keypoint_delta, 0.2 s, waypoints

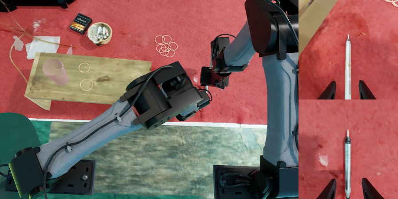R 231 805 324, 2 99 16, 99 0 -14, 43. L 34 820 268, -35 75 56, 91 13 39, 39. Camera 848, -2 96 30, 100 2 0

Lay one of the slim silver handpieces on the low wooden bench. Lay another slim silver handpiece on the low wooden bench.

R500521498504500499495500500 L495510503499498504492494500
